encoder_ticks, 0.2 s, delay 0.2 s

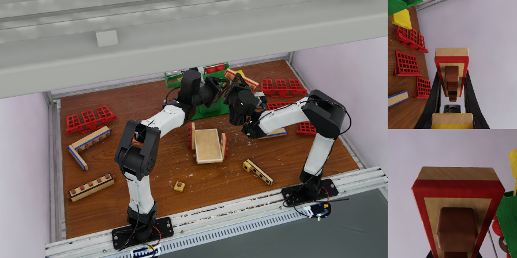R joints 50 90 45 58 65 97, 366 -128 284, 95 -31 10, 19 27 -95, 31. L joints -41 91 67 14 22 -70, 334 -72 294, 43 -88 -17, -18 -27 95, 30. Camera -598 311 1164, 65 -19 -74, -27 -96 1
2612,3076,2564,2712,2792,3147,31,1578,3088,2815,2202,2298,1253,30

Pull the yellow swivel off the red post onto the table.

2595,3075,2564,2704,2815,3152,0,1579,3083,2824,2161,2348,1255,0
